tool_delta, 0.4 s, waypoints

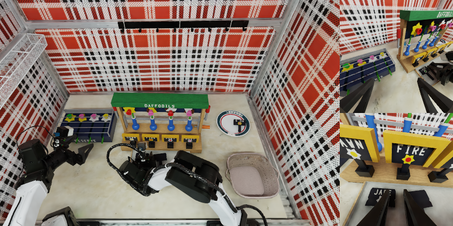R -110 830 439, 4 41 91, 99 -10 0, 30. L -362 687 422, 45 35 82, 88 -1 -48, 92. Camera 877, -1 77 64, 100 1 0

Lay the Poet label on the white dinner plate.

R523560494507509510501 L501500500501500499501
